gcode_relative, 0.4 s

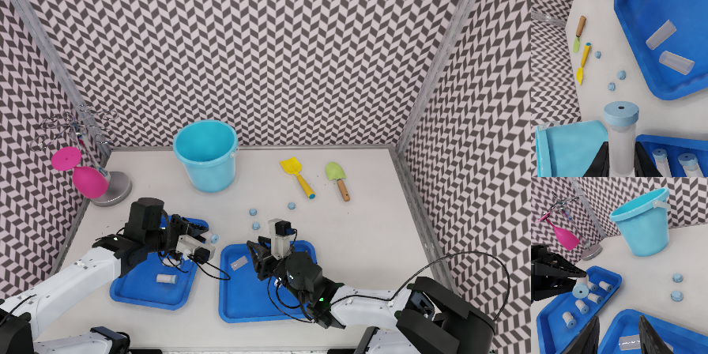R 251 -28 161, 74 65 -18, 55 -74 -40, 36. L 289 117 142, 46 -64 -61, -61 27 -75, 23. Camera -124 -63 881, 64 1 -77, 0 -100 -1

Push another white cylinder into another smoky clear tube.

T1 G91 G1 X-27.9 Y-20.7 Z-18.8 A-8.7 B18.5 C-12.8 S34.7
T2 G91 G1 X-44.4 Y85.3 Z-20.9 A14.9 B16.8 C11.7 S17.4
